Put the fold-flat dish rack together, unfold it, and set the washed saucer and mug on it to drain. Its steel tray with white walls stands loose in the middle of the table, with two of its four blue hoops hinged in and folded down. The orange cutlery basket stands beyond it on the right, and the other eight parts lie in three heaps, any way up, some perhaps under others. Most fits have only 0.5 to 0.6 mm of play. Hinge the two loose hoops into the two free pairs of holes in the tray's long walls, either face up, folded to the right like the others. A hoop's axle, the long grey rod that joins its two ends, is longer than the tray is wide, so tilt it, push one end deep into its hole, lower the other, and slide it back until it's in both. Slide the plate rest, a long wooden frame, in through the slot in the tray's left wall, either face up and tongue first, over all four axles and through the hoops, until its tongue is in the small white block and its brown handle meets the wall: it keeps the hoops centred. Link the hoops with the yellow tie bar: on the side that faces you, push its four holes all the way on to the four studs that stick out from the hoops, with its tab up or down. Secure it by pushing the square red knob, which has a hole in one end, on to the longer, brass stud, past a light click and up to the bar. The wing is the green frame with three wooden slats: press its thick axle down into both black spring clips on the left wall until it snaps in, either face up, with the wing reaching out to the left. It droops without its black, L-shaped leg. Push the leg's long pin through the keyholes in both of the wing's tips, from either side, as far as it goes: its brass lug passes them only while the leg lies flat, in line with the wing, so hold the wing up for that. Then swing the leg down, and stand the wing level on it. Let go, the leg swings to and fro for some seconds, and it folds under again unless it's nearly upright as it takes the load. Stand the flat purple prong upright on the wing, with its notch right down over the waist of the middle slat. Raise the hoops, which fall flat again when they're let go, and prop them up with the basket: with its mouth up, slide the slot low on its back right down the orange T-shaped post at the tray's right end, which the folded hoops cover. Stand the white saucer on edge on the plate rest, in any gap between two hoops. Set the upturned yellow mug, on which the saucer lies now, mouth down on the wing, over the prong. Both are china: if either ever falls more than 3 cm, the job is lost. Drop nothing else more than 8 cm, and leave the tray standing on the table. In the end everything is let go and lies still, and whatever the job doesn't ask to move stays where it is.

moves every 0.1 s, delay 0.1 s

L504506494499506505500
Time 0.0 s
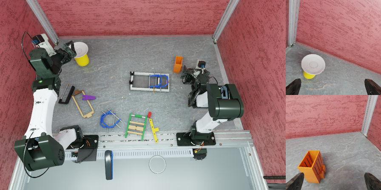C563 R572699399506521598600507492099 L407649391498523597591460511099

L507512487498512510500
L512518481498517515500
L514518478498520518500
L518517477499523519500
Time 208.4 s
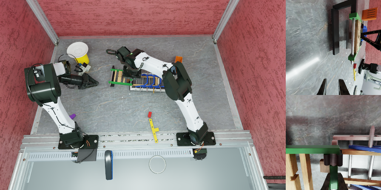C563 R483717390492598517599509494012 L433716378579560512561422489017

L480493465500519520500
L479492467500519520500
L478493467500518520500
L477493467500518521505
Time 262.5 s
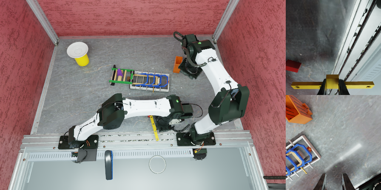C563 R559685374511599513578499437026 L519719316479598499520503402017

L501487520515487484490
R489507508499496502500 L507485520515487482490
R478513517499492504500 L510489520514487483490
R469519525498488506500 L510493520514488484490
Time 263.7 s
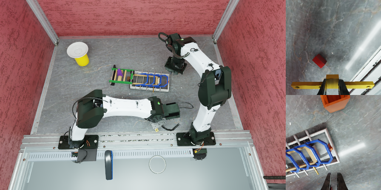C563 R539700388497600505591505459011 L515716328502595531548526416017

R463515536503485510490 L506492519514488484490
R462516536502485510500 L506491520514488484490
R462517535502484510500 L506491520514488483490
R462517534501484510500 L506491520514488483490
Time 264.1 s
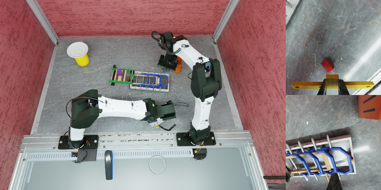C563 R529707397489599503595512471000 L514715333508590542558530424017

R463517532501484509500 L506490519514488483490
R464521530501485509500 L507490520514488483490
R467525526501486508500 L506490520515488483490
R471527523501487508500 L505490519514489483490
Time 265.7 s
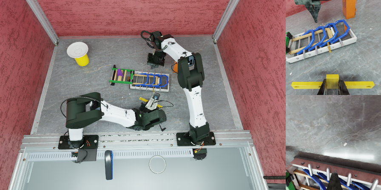C563 R513718410476597499597524491000 L512712353517545587593521471017

R500502499 L496496519514487483490
R501502499 L494497518513488484490
R501502499 L494500516512489486490
L494502514511490488490
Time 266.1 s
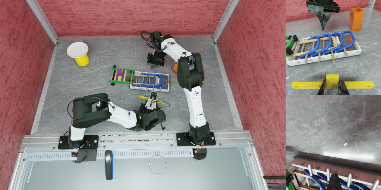C563 R513719410476597499597524491000 L512712357514533593598512481017

L493507514510491490490
L491511514509492492490
L490512513507493494490
L492509513506494495490
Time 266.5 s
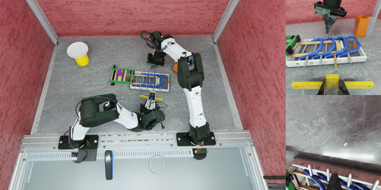C563 R513719410476597499597524491000 L511715360510526596599508488017

L494505512504495495490
L495504512503496496490
L496505511503497497490
L497506511502497498490
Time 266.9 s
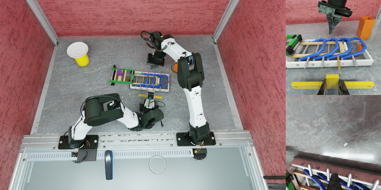C563 R513719410476597499597524491000 L510716363507523597599506491017

L498507510502498498490
L499505509502498498490
L500503507502499497490
L500502505501499497490
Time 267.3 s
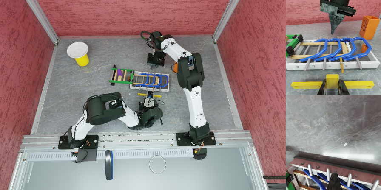C563 R513719410476597499597524491000 L509717365506522597599507492017

L500502503501499497490
L500502503501500497490
L500502503501500497490
L500502503501499497490
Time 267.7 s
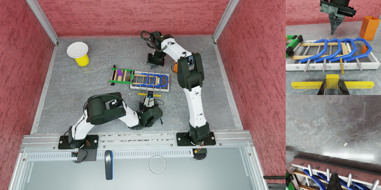C563 R513719410476597499597524491000 L509717366506522597600506492017

L500504502
L500503501
hold
hold
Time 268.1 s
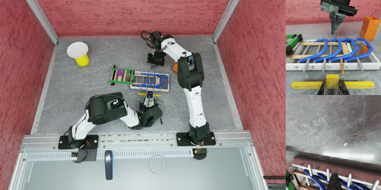C563 R513719410476597499597523491000 L509718366506521598600505493017

hold
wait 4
R501506502
R502512504501501501500 L499500501
R502512504
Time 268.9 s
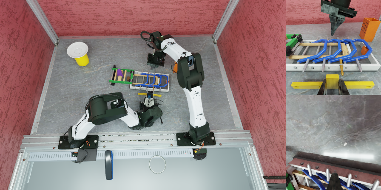C563 R513720409477597498597523491000 L509718366506521598600504493017

R500512502 L500500501
R497507502502501501500 L500500501
R497504503
R498499503 L500500502
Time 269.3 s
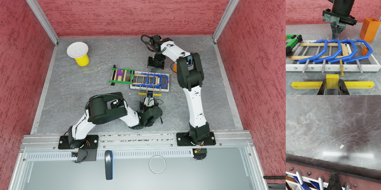C563 R514725408477597497597522491000 L509718367506521598600504493017

R499498500502500501500 L500500502
R499497500 L500500502
R499495499 L501500502
R499493498 L501501502
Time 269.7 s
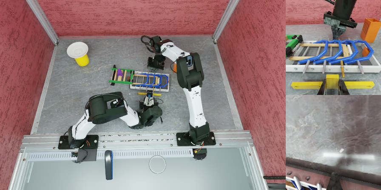C563 R514726409477597498597523491000 L509717367505521598600504494017

R499493498 L501501502
R500493498 L501501502
R499494498 L502501502
R499494498 L503501502500502501490
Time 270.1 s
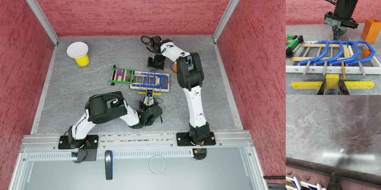C563 R514726409477597498597523491000 L509717368504521598600504495017

R500494498 L503501502
R500494498 L503501501500503500490
R500494498 L504501501499503500490
R499495498 L504501501499503500490
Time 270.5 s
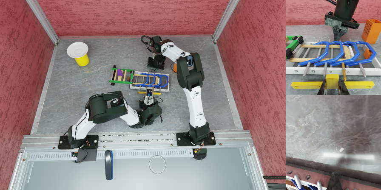C563 R514725408477597499597523491000 L509717369505520598600503495017

R499497499 L503502501
L502502501
L502501500
hold
